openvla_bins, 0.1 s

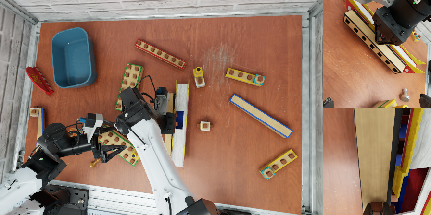R 22 57 639, 37 11 92, 93 1 -38, 13. L -144 97 610, 94 -18 30, 34 64 -69, 93. Camera 696, -17 -10 -98

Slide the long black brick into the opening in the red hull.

129 128 127 128 124 128 0 128 128 128 128 128 128 253
